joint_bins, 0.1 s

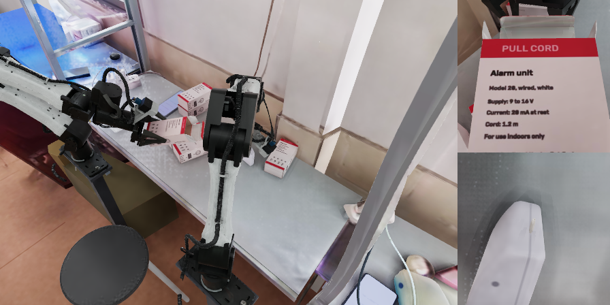R joints 29 121 97 -66 -5 114, 347 -99 63, -3 8 -100, -99 -10 2, 92. L joints -56 45 16 5 -8 8, 187 77 143, 63 -67 -40, -77 -61 -19, 65. Camera -179 -510 750, 51 45 -73, 66 -75 0

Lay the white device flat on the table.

128 128 128 128 128 128 250 128 128 128 128 128 128 169
